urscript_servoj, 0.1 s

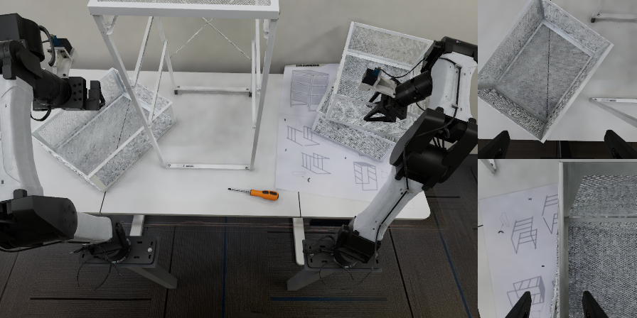R joints -25 112 111 -92 -29 -97, 356 -382 201, 17 46 -87, 94 -33 1, 51. L joints 14 78 98 -84 6 11, 278 360 303, 46 1 -89, 3 -100 1, 95. Camera -166 -11 828, 50 -1 -87, 2 -100 2
servoj([-0.4360, 1.9492, 1.9327, -1.6009, -0.5135, -1.6879]) # right
rq_move(118) # right
servoj([0.2434, 1.3530, 1.7056, -1.4579, 0.1083, 0.1841]) # left
rq_move(0) # left

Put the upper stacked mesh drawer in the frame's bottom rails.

servoj([-0.4360, 1.9492, 1.9318, -1.6009, -0.5124, -1.6879]) # right
rq_move(119) # right
